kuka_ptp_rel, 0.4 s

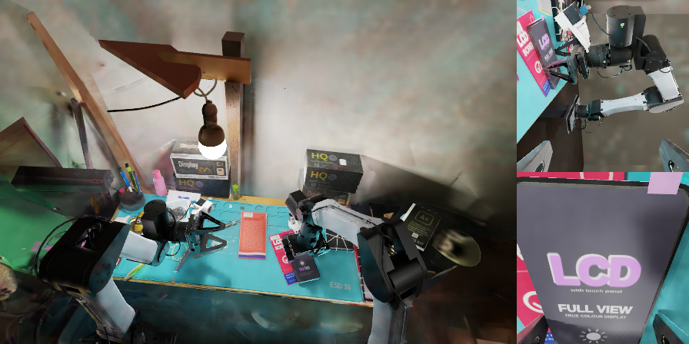R joints 30 113 77 -59 -2 10, 288 -134 25, -9 -1 -100, 35 -94 -2, 87. L joints -7 97 25 65 82 -84, 263 114 156, 3 -100 -2, 1 -2 100, 91. Camera -110 -3 846, 67 4 -74, 10 -99 3

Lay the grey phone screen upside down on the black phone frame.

R: PTP_REL {A1 0.10, A2 -0.43, A3 0.66, A4 -0.94, A5 0.16, A6 0.16}
R: GRIP(87.7)
L: GRIP(91.8)
